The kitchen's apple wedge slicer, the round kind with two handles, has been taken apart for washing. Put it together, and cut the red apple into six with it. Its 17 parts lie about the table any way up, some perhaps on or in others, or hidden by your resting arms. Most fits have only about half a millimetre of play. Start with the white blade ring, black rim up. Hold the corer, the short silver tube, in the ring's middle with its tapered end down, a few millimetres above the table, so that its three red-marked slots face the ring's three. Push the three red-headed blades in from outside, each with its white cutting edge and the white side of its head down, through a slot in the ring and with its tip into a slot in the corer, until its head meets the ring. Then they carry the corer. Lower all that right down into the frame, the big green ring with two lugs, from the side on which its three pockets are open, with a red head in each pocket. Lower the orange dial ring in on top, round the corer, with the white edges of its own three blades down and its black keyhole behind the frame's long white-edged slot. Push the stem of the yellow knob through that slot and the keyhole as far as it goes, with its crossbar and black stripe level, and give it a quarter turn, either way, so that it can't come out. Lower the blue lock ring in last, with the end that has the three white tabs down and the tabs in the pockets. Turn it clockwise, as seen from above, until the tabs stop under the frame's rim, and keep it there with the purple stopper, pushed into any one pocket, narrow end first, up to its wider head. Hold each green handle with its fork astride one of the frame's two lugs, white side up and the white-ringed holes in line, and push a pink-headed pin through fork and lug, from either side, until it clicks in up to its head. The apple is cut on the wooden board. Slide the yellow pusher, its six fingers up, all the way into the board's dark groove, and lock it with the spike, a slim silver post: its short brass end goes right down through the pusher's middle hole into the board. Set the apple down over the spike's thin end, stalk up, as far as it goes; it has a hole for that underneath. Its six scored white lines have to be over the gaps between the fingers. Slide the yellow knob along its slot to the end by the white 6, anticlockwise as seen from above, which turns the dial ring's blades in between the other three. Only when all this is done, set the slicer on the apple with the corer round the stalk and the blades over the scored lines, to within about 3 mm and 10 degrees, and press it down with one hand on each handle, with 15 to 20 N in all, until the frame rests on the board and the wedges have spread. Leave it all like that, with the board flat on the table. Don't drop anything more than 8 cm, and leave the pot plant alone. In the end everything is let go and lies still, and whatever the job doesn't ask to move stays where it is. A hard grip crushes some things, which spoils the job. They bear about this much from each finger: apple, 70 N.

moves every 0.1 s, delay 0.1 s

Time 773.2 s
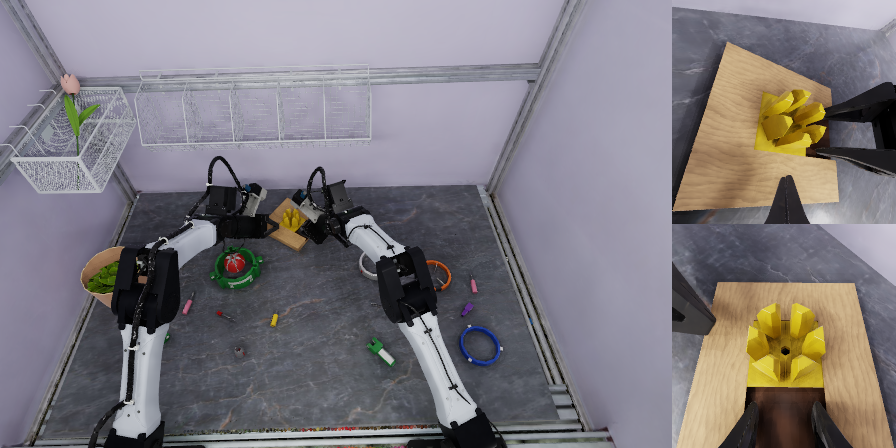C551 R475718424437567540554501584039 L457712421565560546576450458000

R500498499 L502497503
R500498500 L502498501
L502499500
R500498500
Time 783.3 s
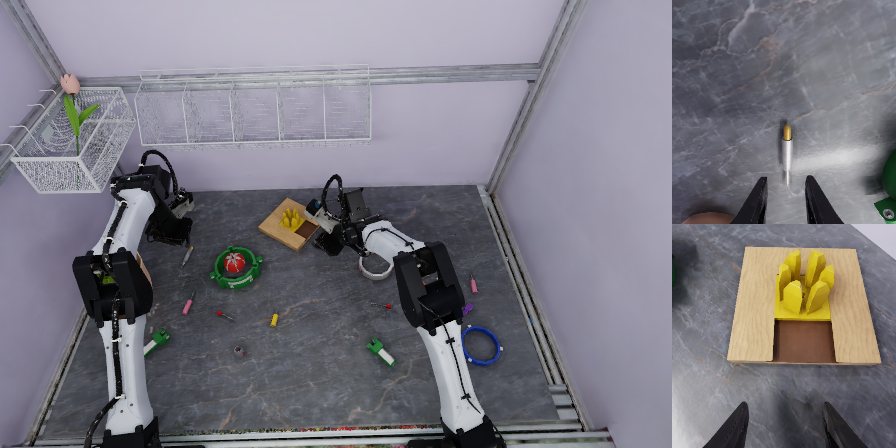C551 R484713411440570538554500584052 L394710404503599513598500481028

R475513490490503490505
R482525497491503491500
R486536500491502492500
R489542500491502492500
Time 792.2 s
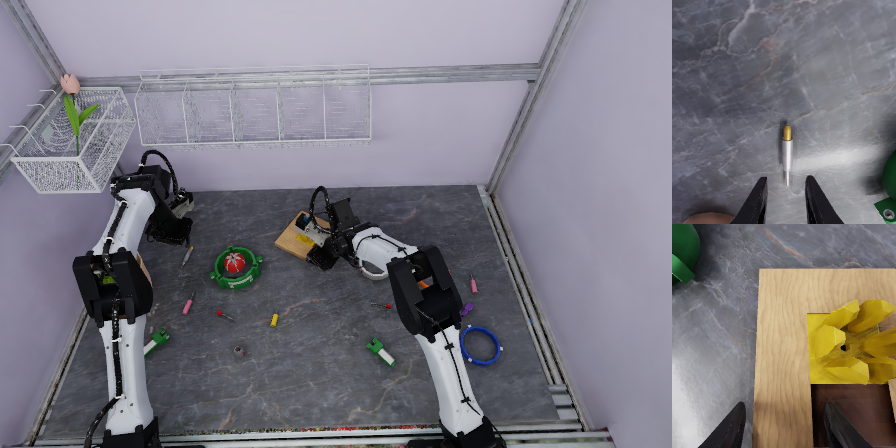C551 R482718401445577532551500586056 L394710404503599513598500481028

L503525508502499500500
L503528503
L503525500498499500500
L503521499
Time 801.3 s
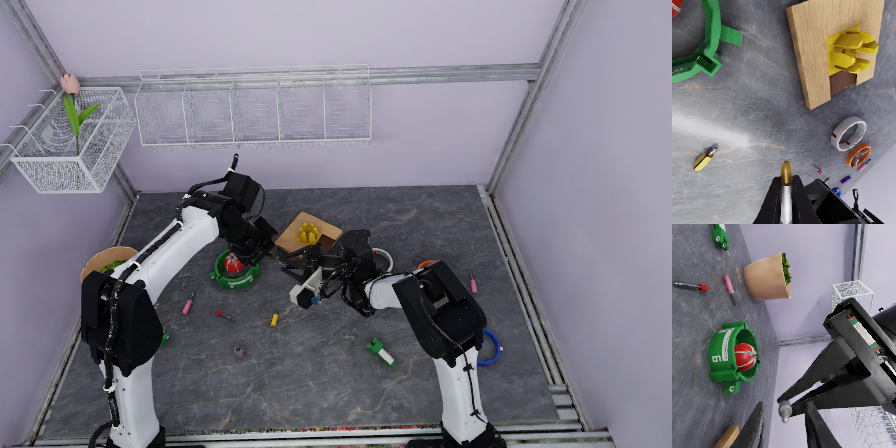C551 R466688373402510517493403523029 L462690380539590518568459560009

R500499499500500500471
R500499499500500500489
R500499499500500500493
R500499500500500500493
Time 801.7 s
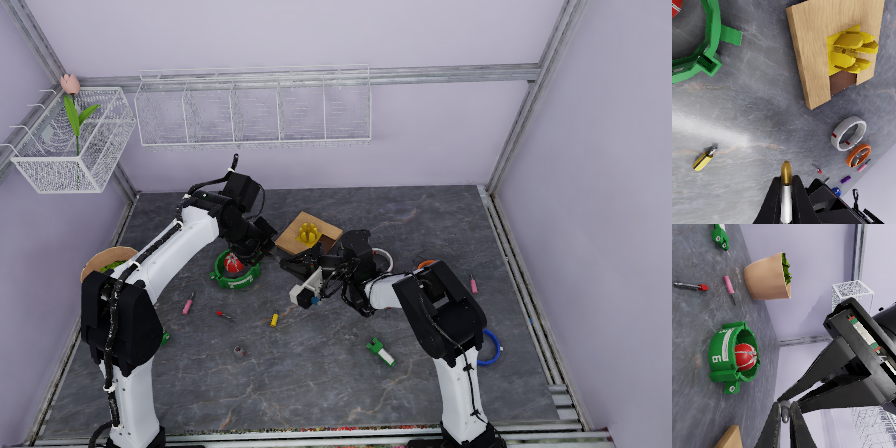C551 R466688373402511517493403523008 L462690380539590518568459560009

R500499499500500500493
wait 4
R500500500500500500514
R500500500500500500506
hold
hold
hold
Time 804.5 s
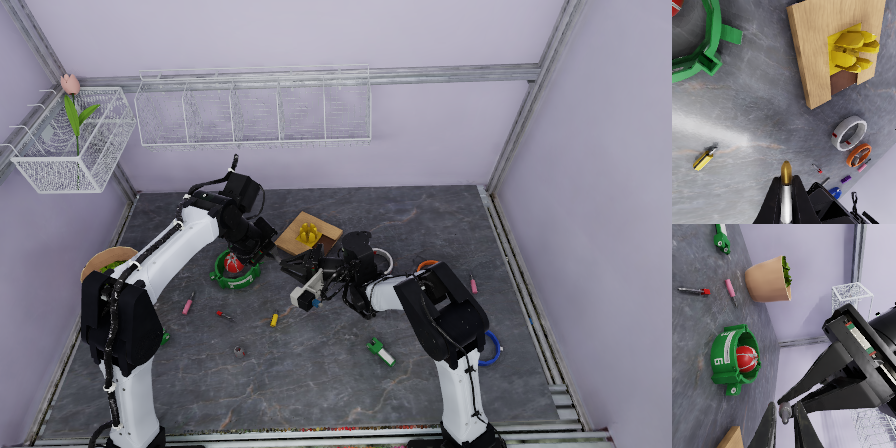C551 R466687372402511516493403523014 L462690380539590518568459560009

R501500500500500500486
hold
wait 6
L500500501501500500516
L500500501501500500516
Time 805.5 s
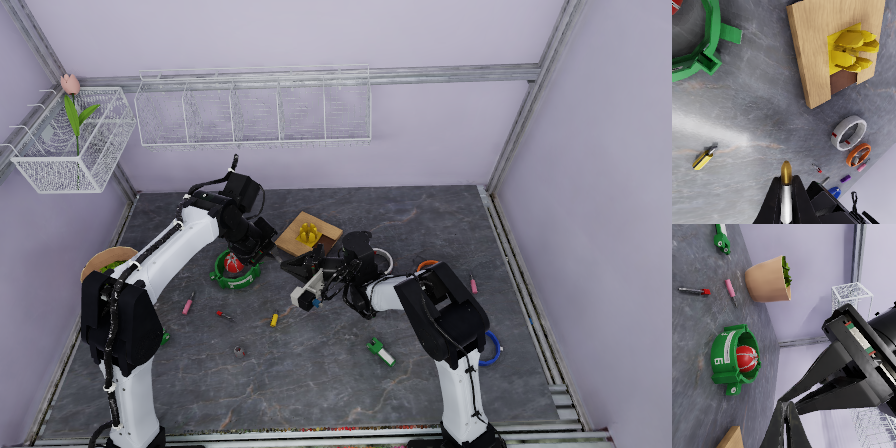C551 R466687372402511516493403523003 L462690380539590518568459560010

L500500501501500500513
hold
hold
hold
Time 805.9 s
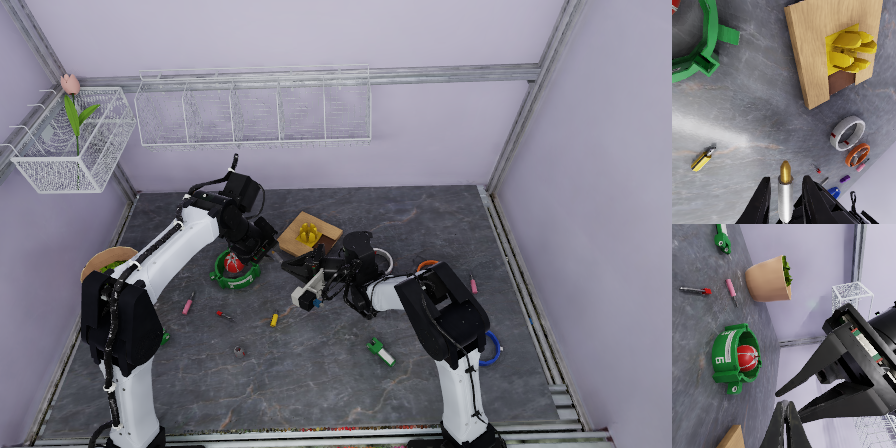C551 R466688372402511516493403523003 L462690380539590519568458560024

hold
hold
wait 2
L494490494498500501500
L488482489497500501500
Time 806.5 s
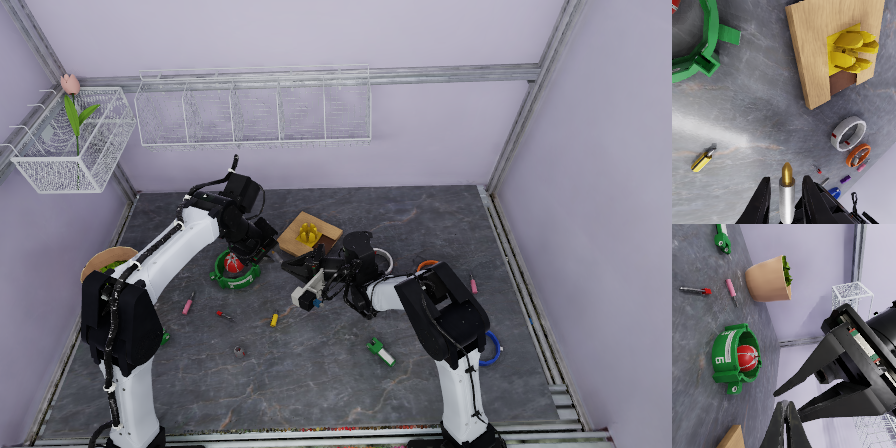C551 R466688372402511516493403523003 L462691380539590518568458560024

R509493498493502498497 L485471491499500501500
R518487496485505497497 L486462497502501500500
R533475492473509495497 L498468499510508499487
R545470492464513493497 L510481496516515500487
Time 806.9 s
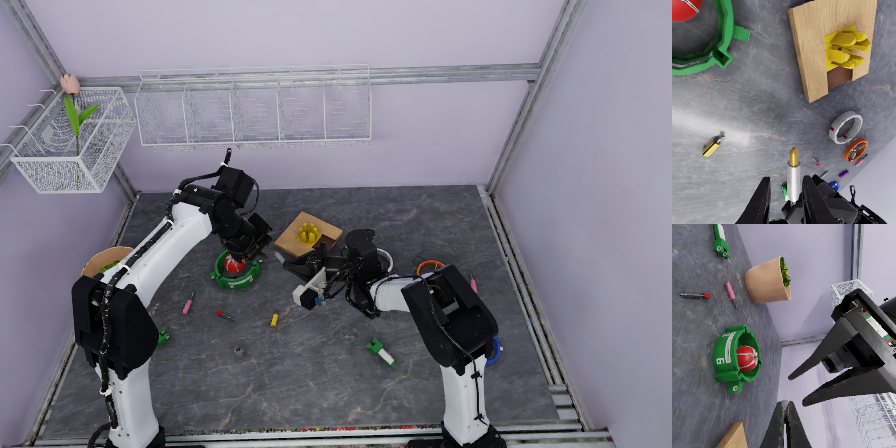C551 R469683370402513517493405529003 L460683378539590519568458560021

R552471499452520491497 L517512513516519501487
R555477504442526490497 L522536536517520502494
R549483519437533491497 L520556556513517502494
R546485529436538493497 L515573562508514504500
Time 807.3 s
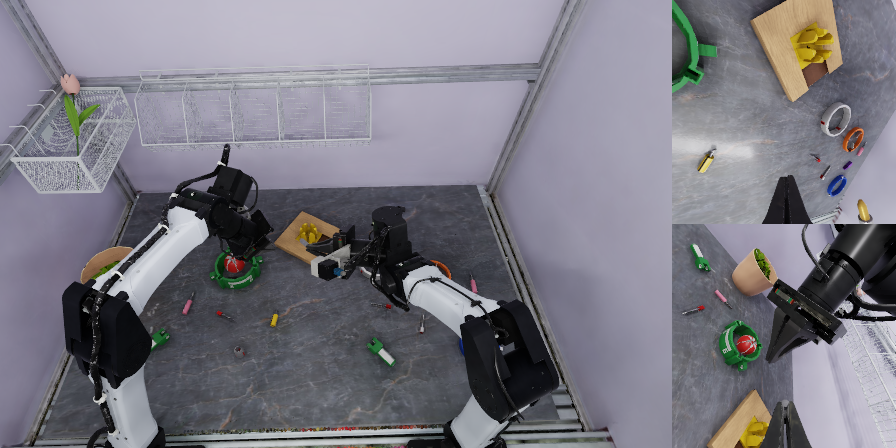C551 R484665371407524529498421561003 L463684382542587526576450542001

R535500541439542495497 L511571560504511503500
R527513548441545496497 L507557559505508502500
R511538557445546497497 L504537550506506500500
R501557563448546497497 L503527540505504499500
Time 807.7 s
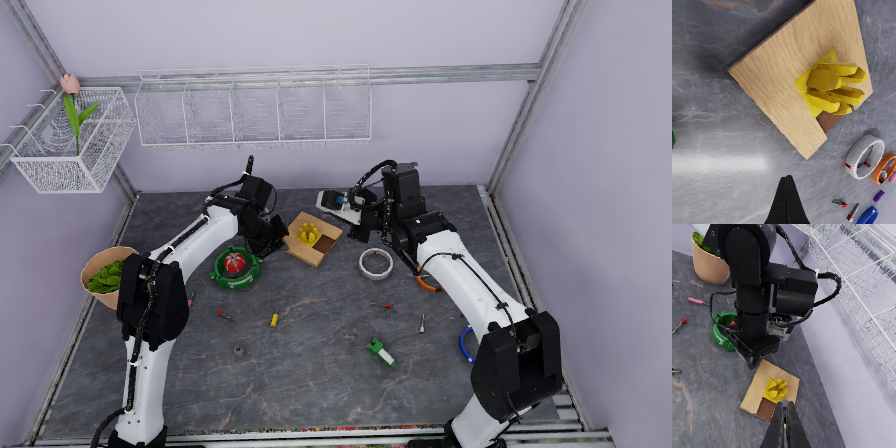C551 R493652382419539544523452585003 L466705396540588523581454535000

R489569560455541497497 L503518523502503499500
R479569556463536497497 L502513513
R472563553474529498497 L501512505
R467558552482523499497 L501511503
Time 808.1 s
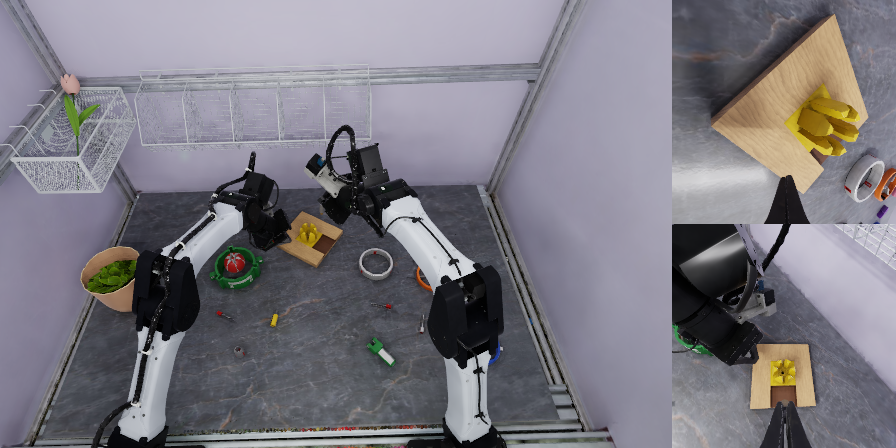C551 R487667405440563550559491581003 L467708405541587528582452531000

R473556539488516499497 L500513502
R479555528492510498497 L500513502
R490553511493506497497 L500512501
R495546506496503497497 L499509500
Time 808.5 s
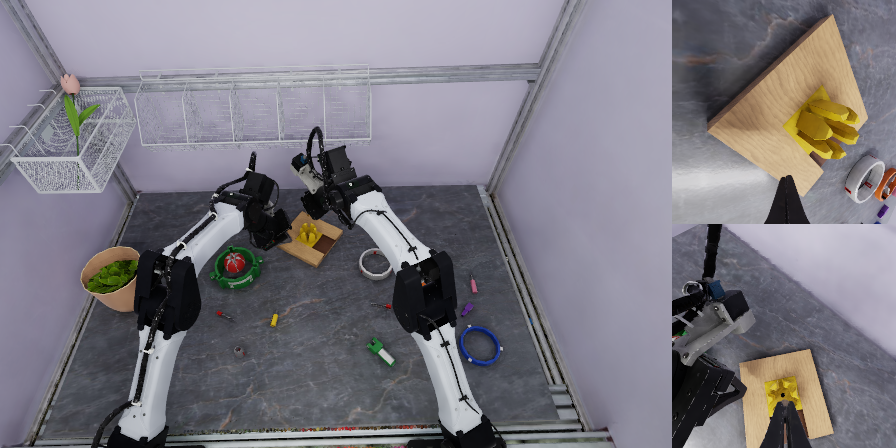C551 R479682416448569551570500572003 L467710406542587527582451530000

R497532504 L500503500
R496523504
R495512505
R495511505
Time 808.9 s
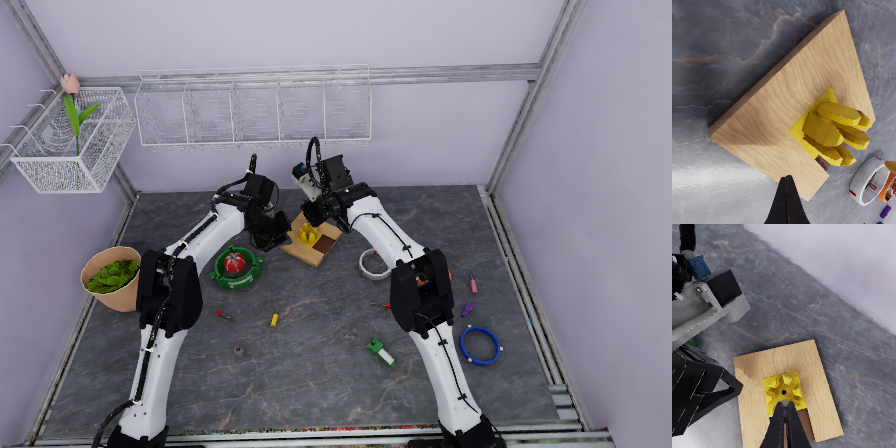C551 R479689416450571549571501571003 L467711406542587526582451530000

R496512504
R496514503
R497515501
R499513500
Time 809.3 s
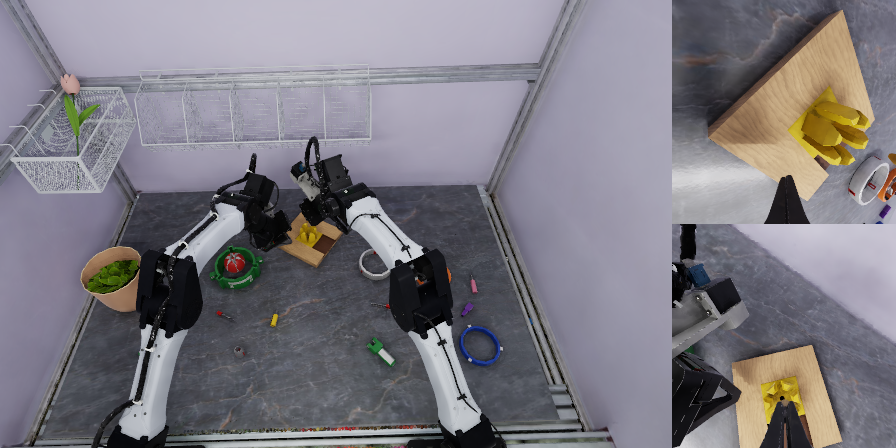C551 R478689417450570551571500570003 L467711406542587526582451530000

R500508500
hold
hold
R501498500
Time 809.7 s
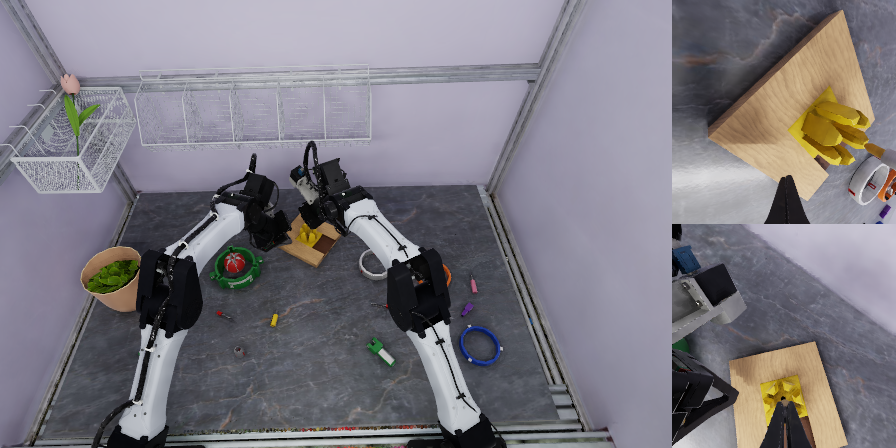C551 R478692417451571550571500570003 L467711406542587526582451530000

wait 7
L500505501501501500500
L500510502502502499500
L500514501502503500500
L499518500501503500500
L499515501
L499513502
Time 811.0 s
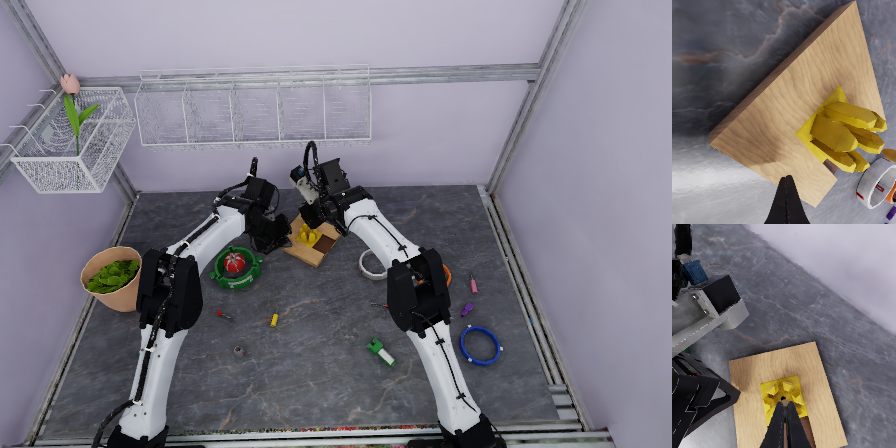C551 R478692417451571550571500570003 L467715406542587525583452528000

L499512501
L499512500500501499500
L499509500
L500507501
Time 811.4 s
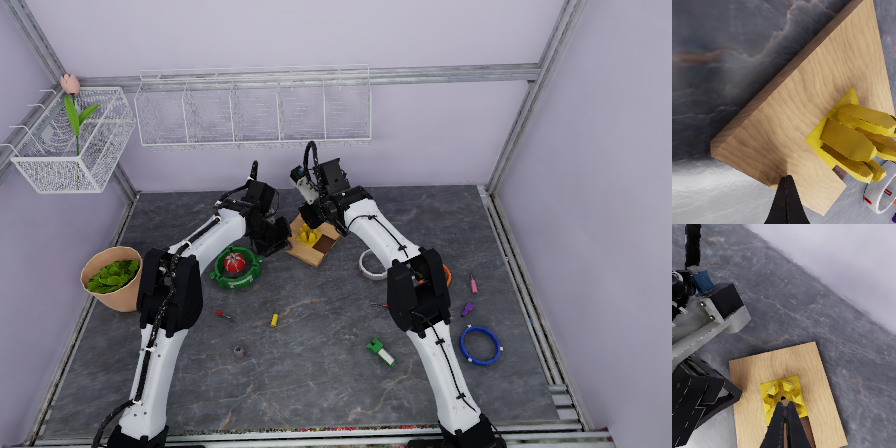C551 R478692417451571550571500570003 L467717406542587525583452528000

L500505501
L500505501
L500505501
L500505501
L499505500
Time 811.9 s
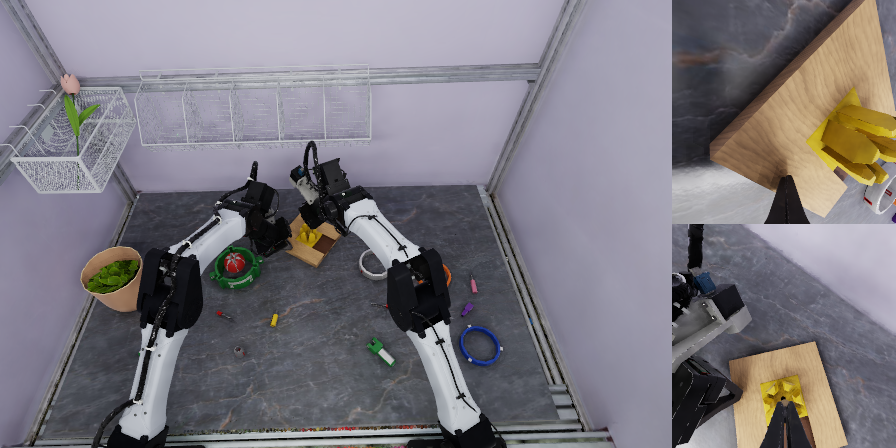C551 R478692417451571550571500570003 L467717406543587525583451528000

L499505499
L499505498
L499505498
L499505498
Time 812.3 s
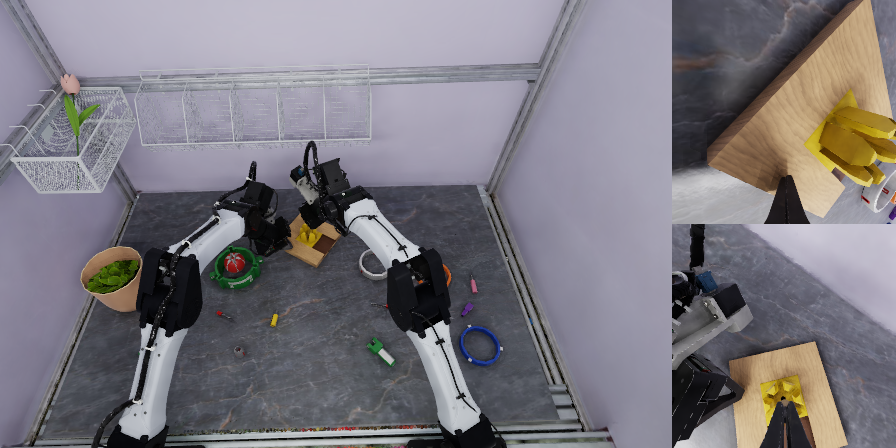C551 R478692417451571550571500570003 L467717406545586525582450527000

L499504498
R499504502501501501497 L498505498
R498509503 L498504498
R498514503502502501497 L498504498
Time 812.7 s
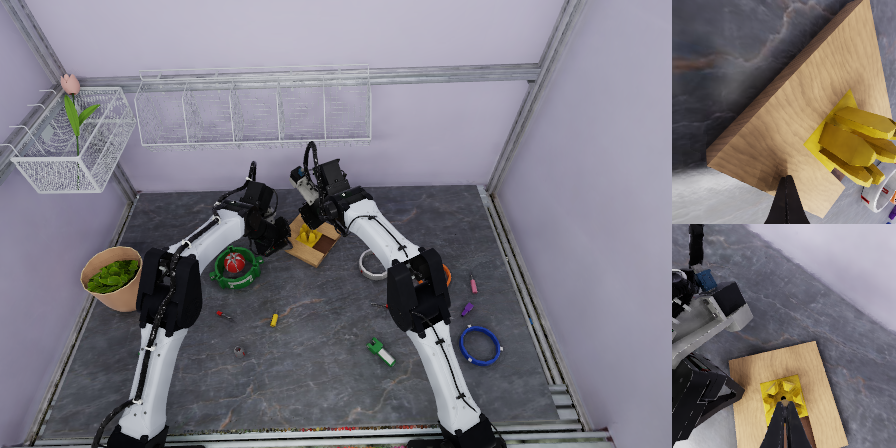C551 R478693417451572549571500570003 L467717406545586525582449527000

R498514504502503501497 L499504498
R499515503502503501497 L499504498
R498513502502502500497 L499504498
R498506502 L498504498
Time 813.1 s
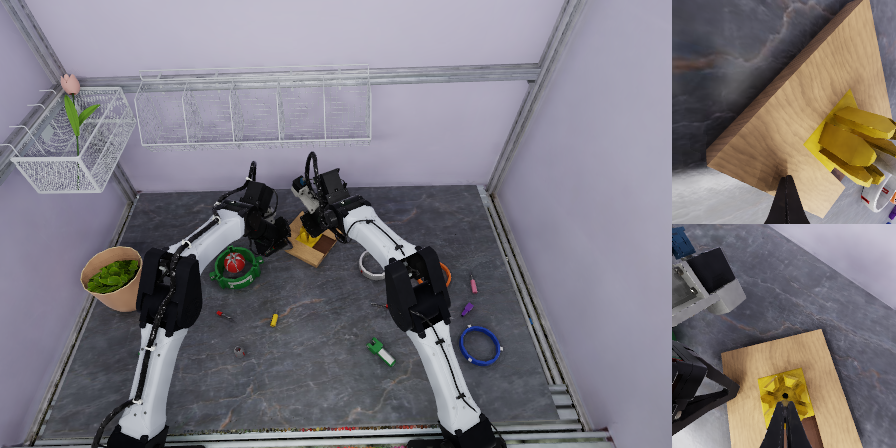C551 R478701416452573548572502569003 L467717406545586525582449527000

R497498503503501500497 L498504498
R496494504503501501497 L498504498
R497495503503501501497 L499504498
R497495503503501501497 L499504498
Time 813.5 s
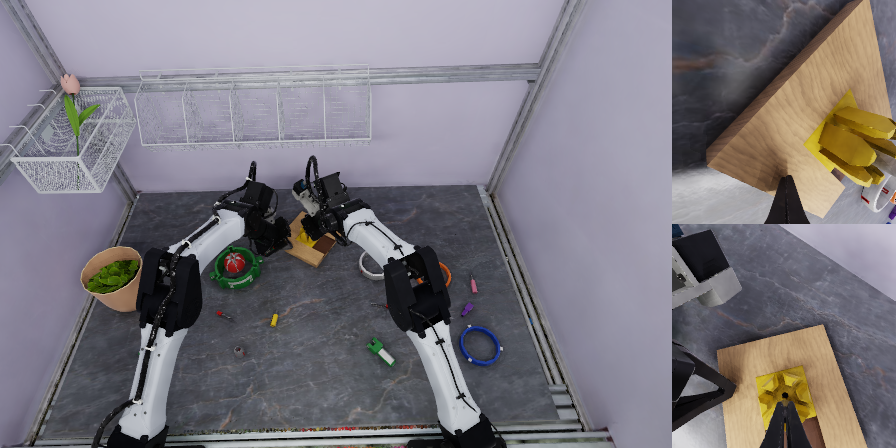C551 R479703416452574548572502569003 L467717406545586525582449527000

R497495503 L499504498
R497495502 L498504498
R497495501 L498504498
R498496501 L499504498
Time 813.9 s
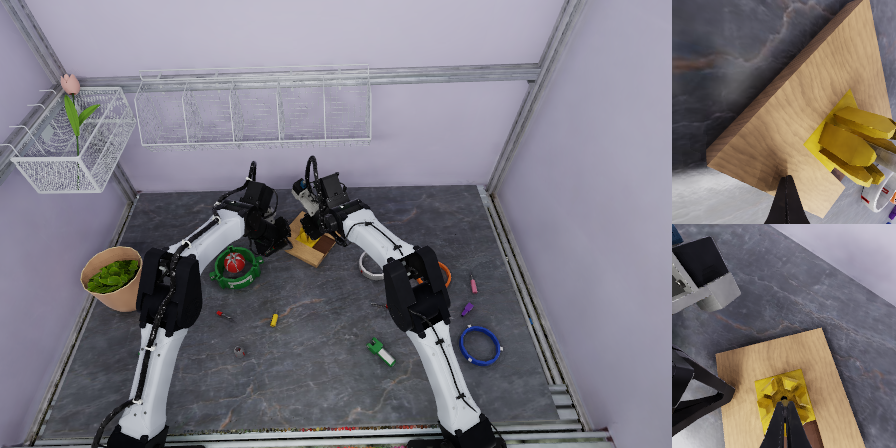C551 R478703417452573549573501569003 L467717406545586525582449527000

R500497501 L499504498
R501497501 L498504498
R501497501 L498504498
R501497501 L498504498
R501497501 L499504498
R501497501 L499504498
R501497501 L499504498
R501497501 L498504498
R501497500 L498504498
R501498500 L499504498
R500498500 L499504498
R500498500 L499504498
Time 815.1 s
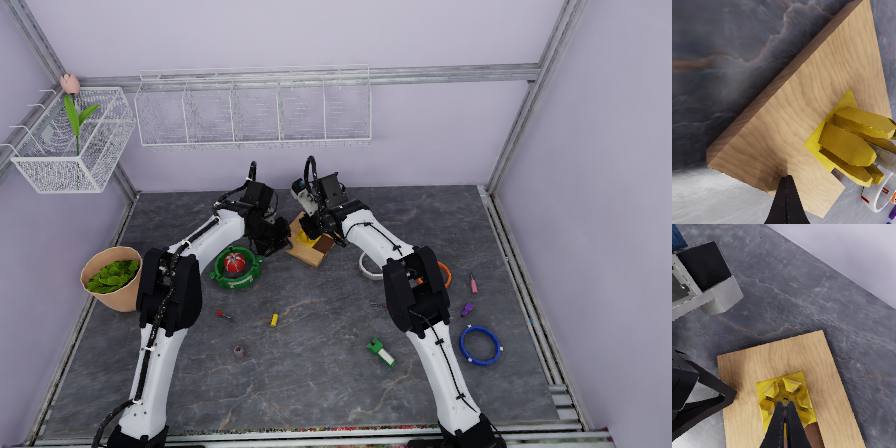C551 R478702417452572550573501569003 L467717406545586525582449527000

L498504498
L498504498
L498504498
R501500501 L499504498
R502500501 L499504498
L499504498
L498504498
R501500500 L498504498
L499504498
L499504497
L499504498
L498504498
L498504498
L498504498
L498504498
L498504498
L499504498
R500502500 L499504498
R499503501 L499504498
R499505501 L498504498
R499507501 L498504498
R500508501 L498504498
R500510501 L499504498
R500512500 L499504498
R500514500 L499504498
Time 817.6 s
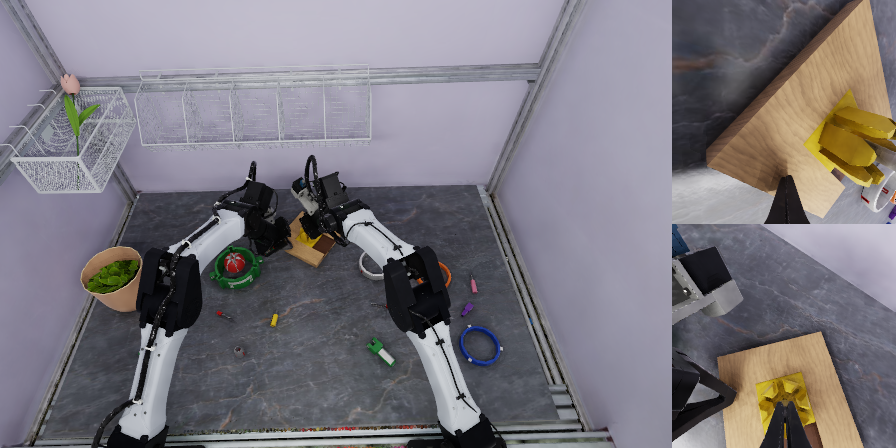C551 R478702417452572550573501569003 L467717406545586525582449527000

R500514500 L498504498
R499512501 L498504498
R500513501 L498504498
R500515500 L498504498
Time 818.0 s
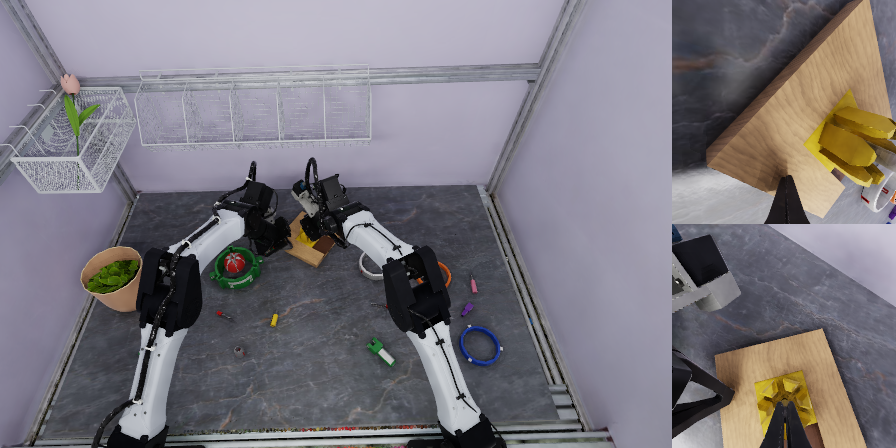C551 R478704417452572550573501569003 L467717406545586525582449527000

R500514500 L499504498
R500513500 L499504498
R500510500 L499504498
R500510500 L498504498
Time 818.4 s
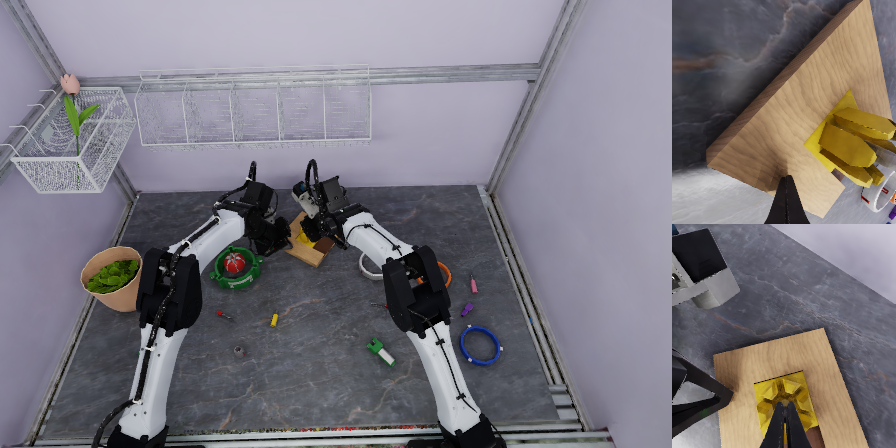C551 R478705417451571551573501569003 L467717406545586525582449527000

R500511500 L498504498
R500510500 L498504498
R500510500 L498504498
R500509500 L498504498
R500508500 L499504498
R500508500 L499504498
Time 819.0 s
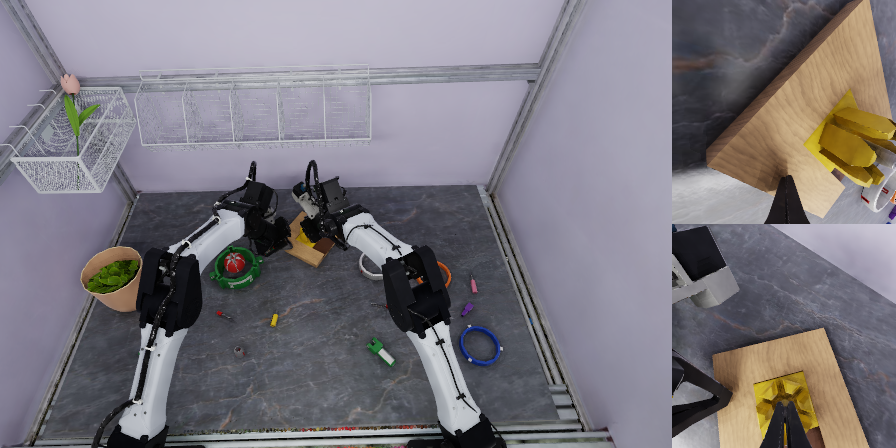C551 R478705417451571551573501569003 L467717406545586525582449527000

R500507500 L499504498
R500507500 L498504498
R500507500 L498504498
R500507500 L498504498
R500507500 L499504498
R501505499 L499504498
R501503499 L499504498
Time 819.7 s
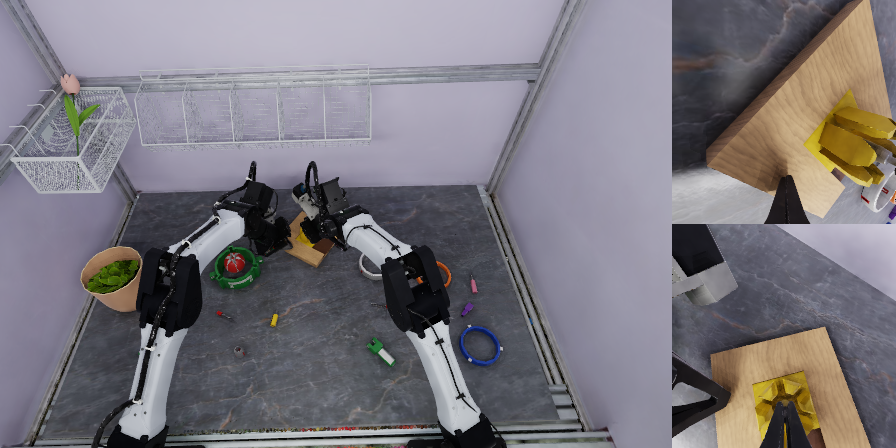C551 R478706417451571551572501569003 L467717406545586525582449527000

R501502499 L498504498
R501502499 L498504498
L498504498
R501502499 L498504498
R501502499 L498504498
L499504498
R501502499 L499504498
R500501499 L499504498
L498504498
R500500499 L498504498
L498504498
L499504498
L499504498
L499504498
L498504498
L498504498
L498504498
L499504498
L499504498
R500500500500500500516 L498504498
R500500500500500500516 L498504498
R500500500500500500512 L498504498
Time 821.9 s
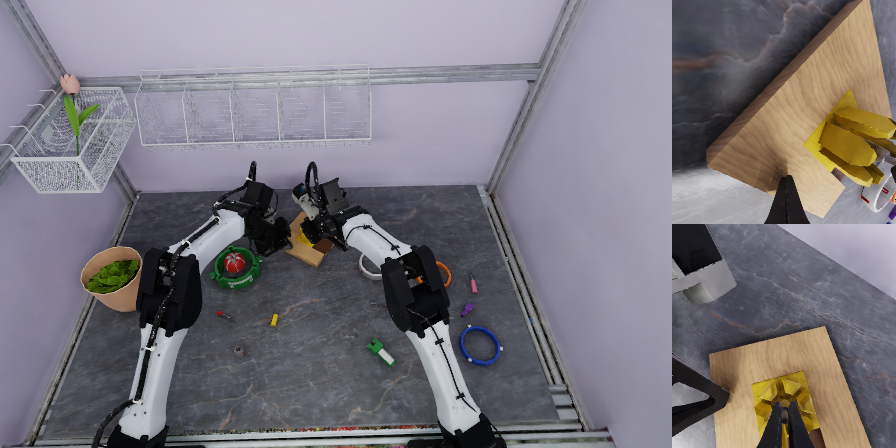C551 R478707417452572550573501569012 L467717406545586525582449527000

R499498501 L499504498
R498498501 L499504498
R498497501 L498504498
R498498501 L498504498
R499498502 L498504498
R499498502 L499504498
R499498501 L499504498
R498498501 L499504498
R498498501 L498504498
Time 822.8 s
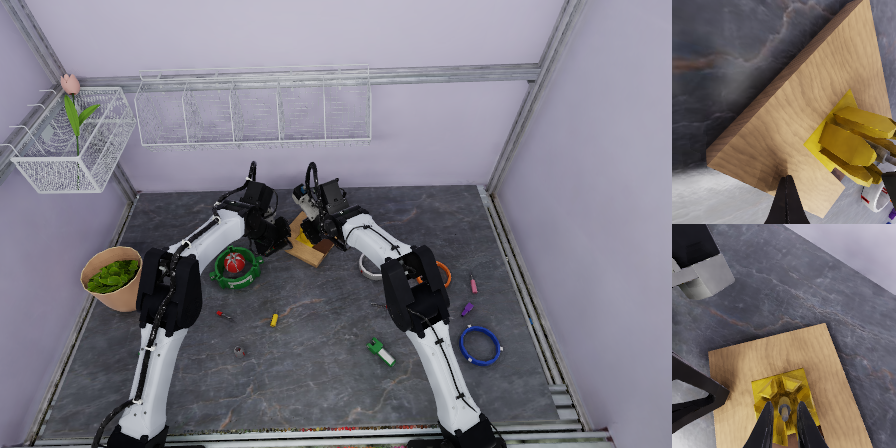C551 R478707417452572550573501569018 L467717406545586525582449527000

R499498501 L498504498
L498504498
L499504498
R500492498 L498494495498500502500
R502485496499500500500 L497485493496500503500
R507476491 L494472488499500503500
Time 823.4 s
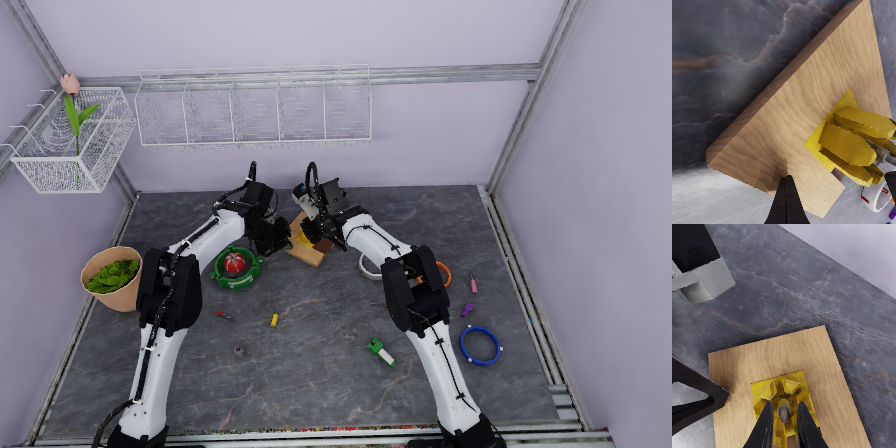C551 R478707417452572551573500569018 L467717406545586525582450527000

R512467486 L492459485502501504500
R526462479499497498500 L484447469506503505500
R540459474498495495500 L477433456509505507500
R560464471496493490500 L471422448512507508500
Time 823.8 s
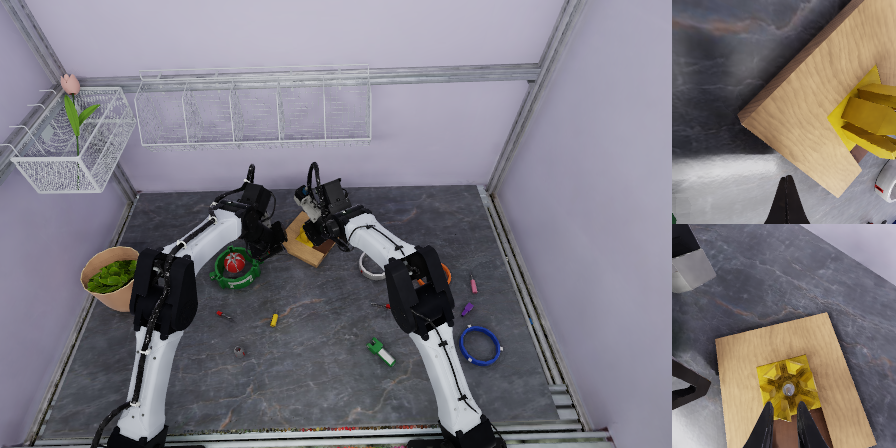C551 R481705413453575547572501569018 L463716398539590520586457528000

R573474467494491486500 L469419450514508508500
R577486459490489483505 L465430446512508510500
R574494453488488482505 L461442441509509511500
R565501447486486481500 L458452436507509513500
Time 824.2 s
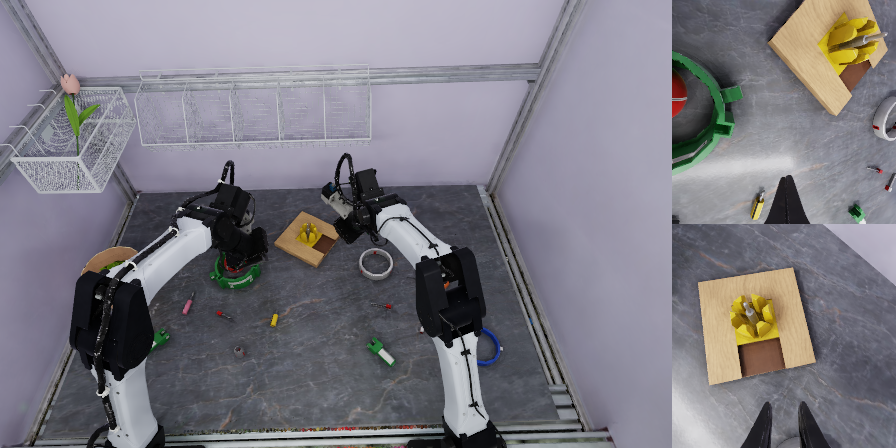C551 R504699407461582541569496573021 L454696380534590525591461517000

R558505443485485482500 L455455435507510514500
R542512442484486483500 L451458435507510515500
R530518442484487484500 L449462435508512516500
R514518452487490488500 L446470437508513517500
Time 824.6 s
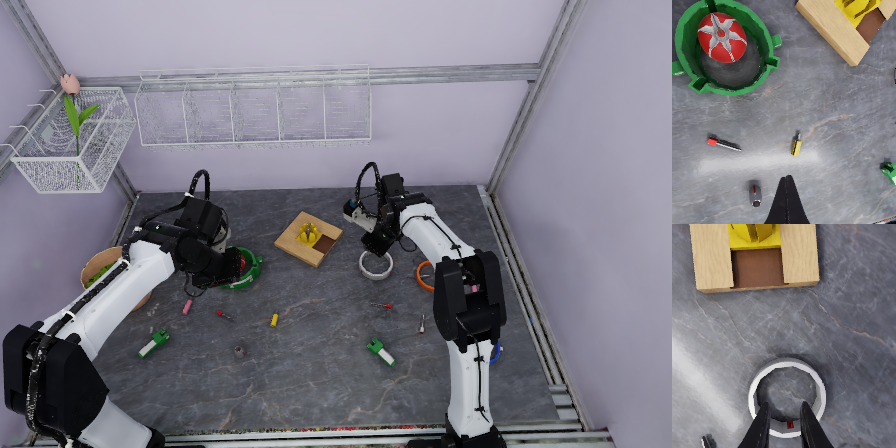C551 R520703394471592525559497580022 L441685360525593528596472505000

R504514461490492492500 L444478438508515519500
R499501475495495496500 L445490446507515519500
R498493483497496497500 L447499454506515519500
R501489489499498498500 L458507470504510515500
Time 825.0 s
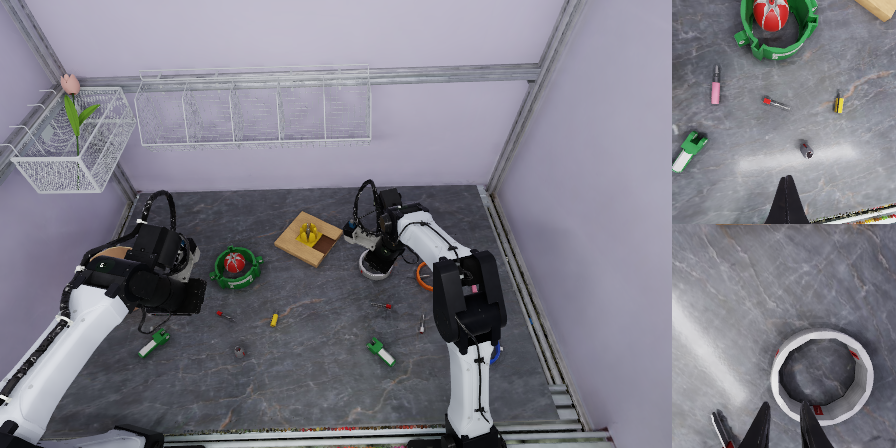C551 R522711385476596514554501584022 L425681342514594532599488492000

R502488491 L469510482503506510500
R501488491 L483503493503504506500
R501488491 L492495499504502503500
R501489491 L497488503506502501500
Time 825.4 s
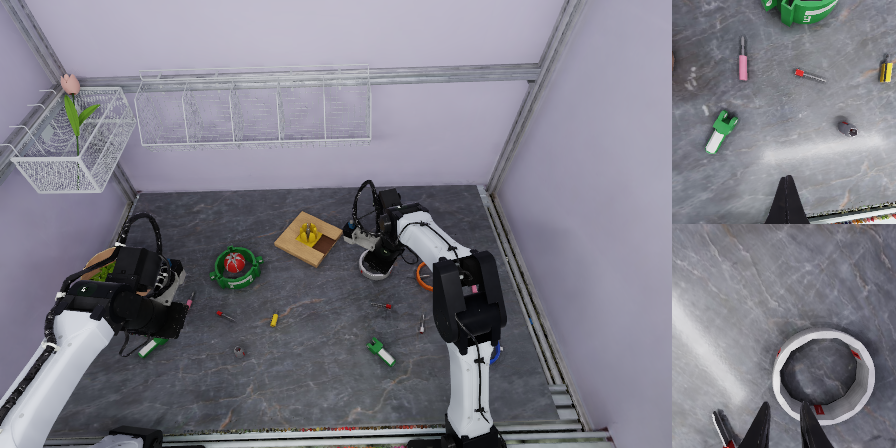C551 R522710384477596514554501584022 L415687335506596529599498486000

R501492493 L498487503506500501500
R501497495 L498488502506500500500
R501501497 L498488502506499500500
R500503498 L499488502505499500500
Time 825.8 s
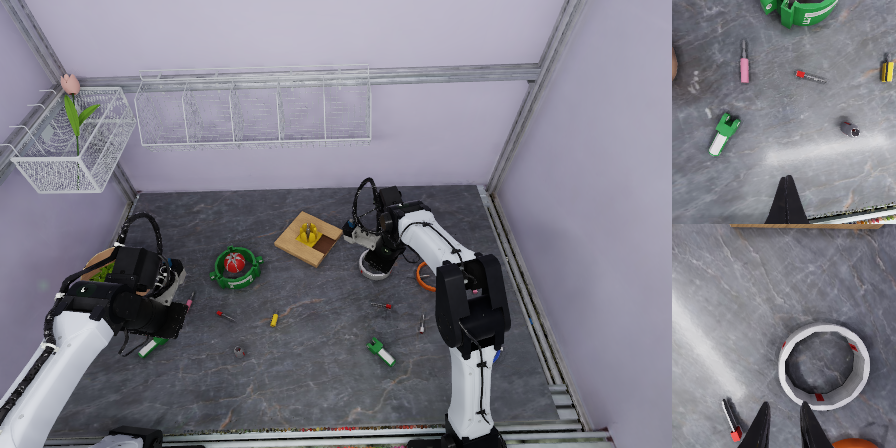C551 R522707383477596514553500585022 L415687336506595530599499484000

R500502499 L499492501503499500500
R500502500 L499495502
R500502500 L500496502
L500496501
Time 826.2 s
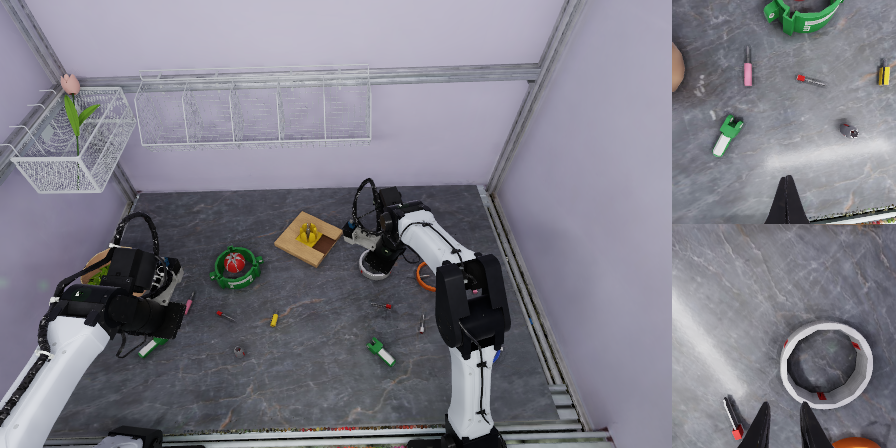C551 R522707382478597514553500585022 L415685336506594533599500484000

L500498500
hold
hold
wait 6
R497510505501499501500
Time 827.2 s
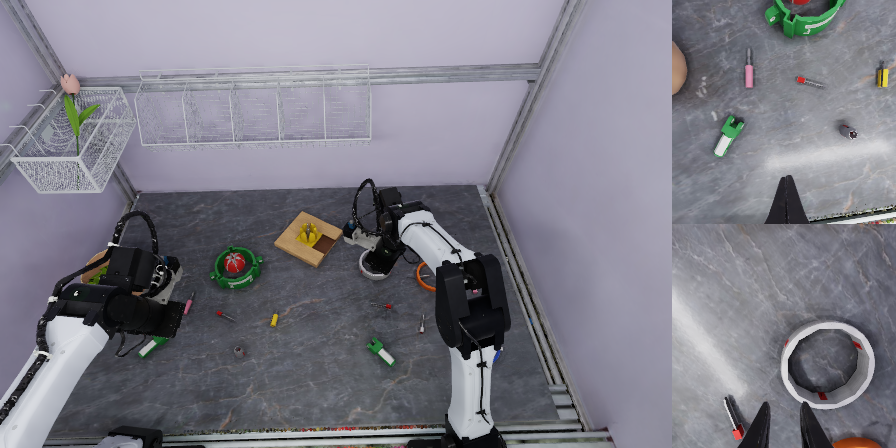C551 R523708382478597513553500585022 L415684336506594534599500485000

R493520509503499501500
R492525508502499501500
R492528507
R493527504499499500500
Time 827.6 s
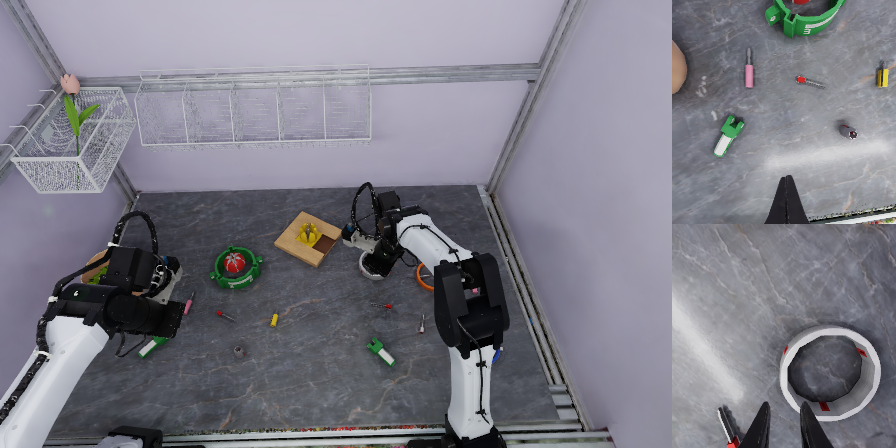C551 R522710383477596515552499585022 L415684336506594534599500485000

R495524502498499500500
R496518502
R497512501
R498509501
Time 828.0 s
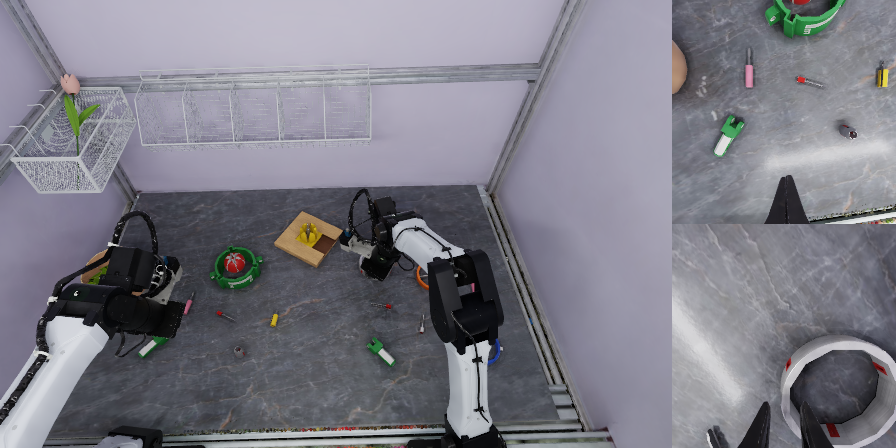C551 R521716383478596514551500586022 L415684336506594534599500485000

R498508500
R498508500
R498508500
R498507499
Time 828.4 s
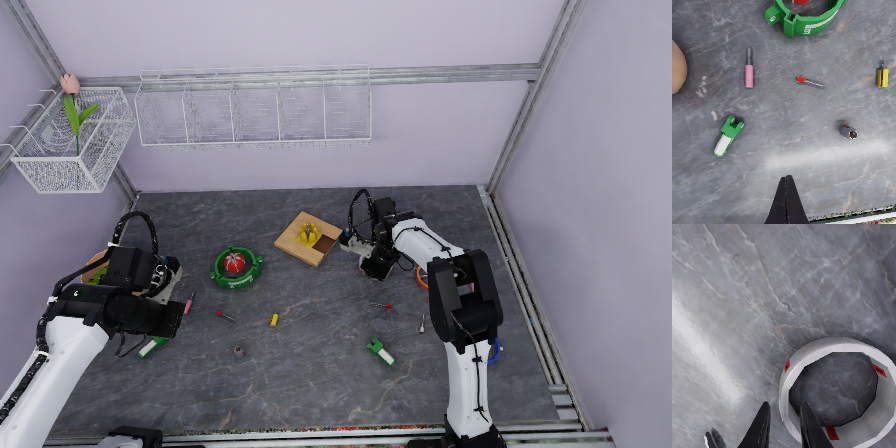C551 R520717384478596514551500586022 L415684336506594534599500485000

R498505500
R499501500
hold
hold
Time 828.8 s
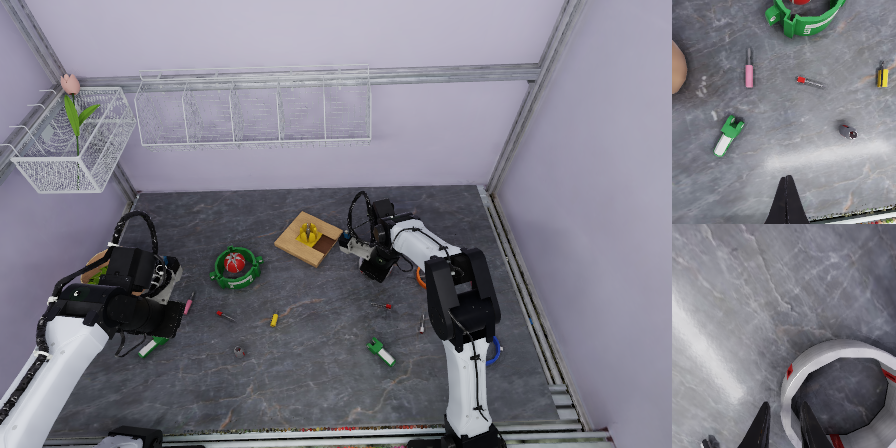C551 R520719383478597513551500586022 L415684336506594534599500485000

hold
R499499500500500501477
R500499500500500501477
R500500500500501500492
R501500500500501500493
